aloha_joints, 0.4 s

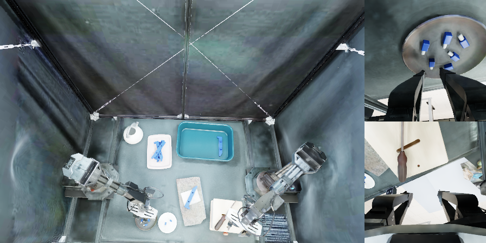R joints 41 -21 30 8 60 158, -236 -240 202, -32 17 -93, -48 -88 0, 45. L joints -21 6 38 -28 47 -77, -193 208 36, -34 10 -94, -27 -96 0, 19. Camera -219 19 1258, 45 -1 -89, 2 -100 2
[-0.372, 0.109, 0.659, -0.494, 0.812, -1.350, 0.31, 0.714, -0.370, 0.527, 0.132, 1.050, 2.762, 0.74]

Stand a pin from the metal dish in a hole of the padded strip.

[-0.382, 0.149, 0.652, -0.501, 0.801, -1.292, 0.30, 0.714, -0.370, 0.527, 0.132, 1.050, 2.762, 0.75]
